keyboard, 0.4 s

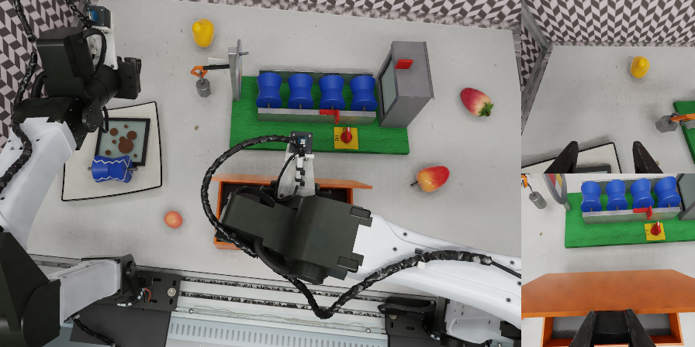R 58 587 187, 5 75 66, 100 0 -7, 26. L -249 602 434, 9 58 81, 99 0 -10, 46. Camera 799, 1 94 33, 100 -1 0

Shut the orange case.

R> a3 f22 s28 k2 x4 L> x1
